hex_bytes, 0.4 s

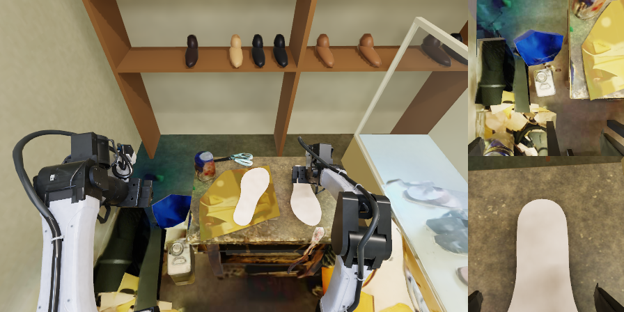R 287 743 550, 4 82 57, 100 0 -6, 91. L -270 516 321, 0 89 45, 100 0 -1, 91. Camera 823, 0 75 66, 100 0 0

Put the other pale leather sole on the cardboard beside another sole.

800800800800807800000800800800800800800000
